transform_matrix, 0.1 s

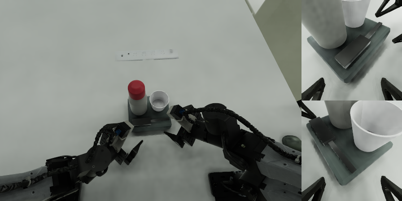R 204 -105 45, 46 63 -63, 84 -54 8, 93. L 170 51 37, 63 -59 -50, -70 -72 -3, 93. Camera 54 -5 554, 43 -4 -90, -4 -100 2
right matrix: 0.289 0.839 0.461 0.204 0.563 -0.539 0.626 -0.105 0.774 0.079 -0.628 0.045; gripper: 0.093
left matrix: 0.338 -0.695 0.634 0.170 -0.369 -0.718 -0.591 0.051 0.866 -0.034 -0.499 0.037; gripper: 0.093

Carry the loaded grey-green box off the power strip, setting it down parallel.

right matrix: 0.326 0.851 0.411 0.182 0.611 -0.522 0.596 -0.128 0.722 0.057 -0.690 0.046
left matrix: 0.374 -0.664 0.648 0.156 -0.383 -0.747 -0.544 0.077 0.845 -0.045 -0.533 0.042
